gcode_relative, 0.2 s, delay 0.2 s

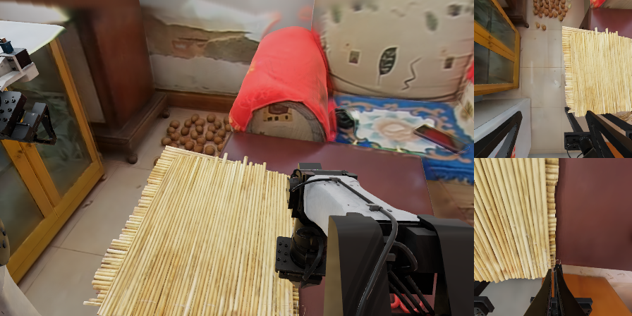R 241 -145 71, 2 0 -100, 3 -100 0, 8. L 282 346 312, 46 -1 -89, -1 -100 1, 95. Camera -97 -87 631, 76 14 -63, 18 -98 0

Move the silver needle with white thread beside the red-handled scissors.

T1 G91 G1 X0.0 Y-0.4 Z0.1
